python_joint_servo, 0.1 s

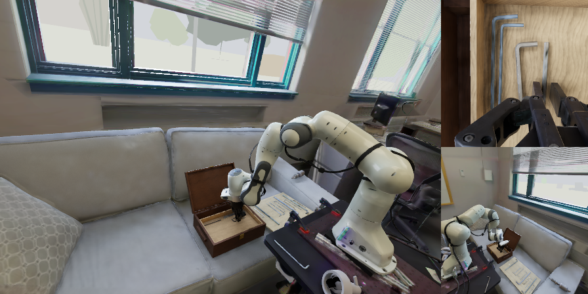R joints 22 71 -4 -98 -25 160 -45, 487 147 79, -8 -23 -97, -100 3 8, 13. Camera -196 864 991, 73 -53 -43, -52 -84 16
arm.servo_j([0.388, 1.248, -0.074, -1.719, -0.437, 2.797, -0.786])
arm.gripper.move(0.013)

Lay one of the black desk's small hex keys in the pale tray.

arm.servo_j([0.389, 1.245, -0.074, -1.724, -0.437, 2.800, -0.784])
arm.gripper.move(0.020)
